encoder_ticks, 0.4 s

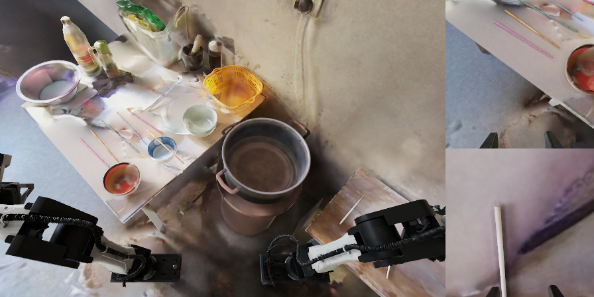R joints -81 101 69 -47 0 -48, 56 -581 69, 2 -19 -98, -54 -83 14, 35. L joints 81 97 96 -84 44 84, 165 522 252, 70 -5 -71, -8 -100 -1, 34. Camera -90 10 877, 52 -1 -86, 0 -100 2
1128,3193,2832,1510,2053,1501,35,2967,3152,3145,1088,2550,3001,34

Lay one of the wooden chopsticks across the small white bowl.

1124,3193,2837,1487,2055,1499,37,2967,3152,3145,1088,2550,3001,34
